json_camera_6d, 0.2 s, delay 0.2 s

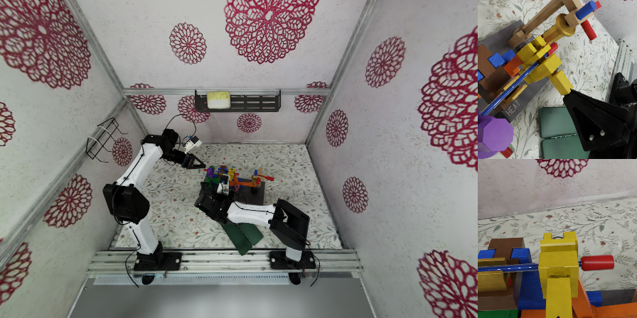R -57 119 804, 18 -58 79, 98 18 -9, 0. L -173 30 772, 85 36 38, 36 12 -92, 40. Camera 887, 0 -64 -77
{"right": {"position": [-0.057, 0.119, 0.804], "rotation": [0.091, -0.793, -0.603, 0.979, 0.183, -0.092], "gripper": 0.000}, "left": {"position": [-0.173, 0.030, 0.772], "rotation": [0.378, -0.926, 0.024, 0.364, 0.125, -0.923], "gripper": 0.040}}

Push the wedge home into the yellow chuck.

{"right": {"position": [-0.054, 0.123, 0.813], "rotation": [0.048, -0.810, -0.585, 0.983, 0.142, -0.116], "gripper": 0.000}, "left": {"position": [-0.173, 0.030, 0.772], "rotation": [0.378, -0.926, 0.024, 0.365, 0.125, -0.923], "gripper": 0.040}}
